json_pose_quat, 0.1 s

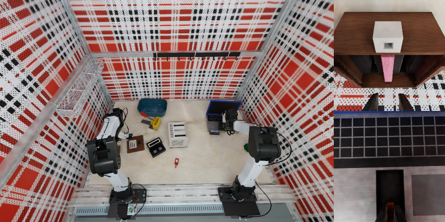R 435 -333 33, 51 -4 -86, -8 -100 0, 7. L 289 443 122, -5 50 -86, -99 -12 -2, 24. Camera -138 87 896, 65 -1 -76, -1 -100 0
{"right": {"position": [0.435, -0.333, 0.033], "rotation": [0.012, 0.963, -0.039, 0.267], "gripper": 0.007}, "left": {"position": [0.289, 0.443, 0.122], "rotation": [0.179, -0.725, 0.637, 0.192], "gripper": 0.024}}

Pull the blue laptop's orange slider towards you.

{"right": {"rotation": [0.012, 0.963, -0.039, 0.266], "gripper": 0.019}, "left": {"rotation": [0.179, -0.725, 0.637, 0.191], "gripper": 0.023}}
